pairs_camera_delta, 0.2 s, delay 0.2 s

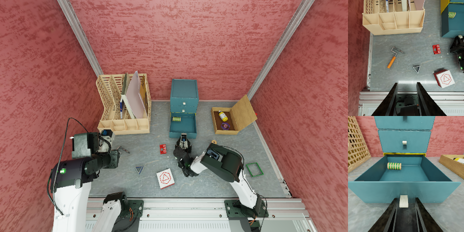R 62 151 865, 6 -65 76, 100 3 -5, 34. L -268 178 579, -1 15 99, 100 0 1, 40. Camera 799, 1 -63 -78

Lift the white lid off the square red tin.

R: position x=-3 y=-2 z=-5 rotation rx=+0.9 ry=-1.2 rz=+0.5 grip=+1 | L: position x=+2 y=+1 z=+1 rotation rx=-0.4 ry=+0.1 rz=-0.7 grip=+4
